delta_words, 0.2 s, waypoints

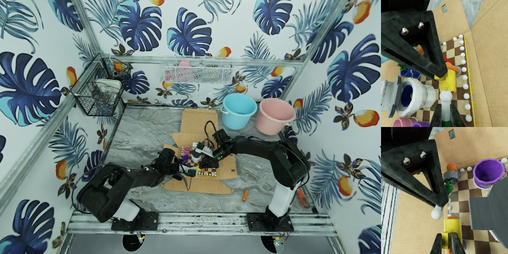R 83 775 386, -73 64 -23, 9 42 90, 13. L 24 777 375, 77 54 33, -7 59 -80, 11. Camera 854, 2 76 64, 100 -3 0

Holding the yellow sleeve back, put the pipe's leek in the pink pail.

R right 0 close 3 L left 3 up 15 near 5 cw 1 tipright 1 close 4
